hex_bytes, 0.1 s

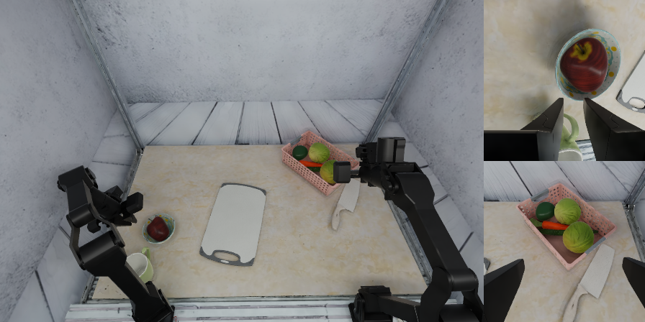R 353 592 491, 0 65 76, 100 -2 2, 86. L -377 748 387, 37 93 2, 90 -36 27, 18. Camera 888, -1 75 66, 100 1 0

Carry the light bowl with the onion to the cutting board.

8008008008008008000008087D28258027FF7F2C9C
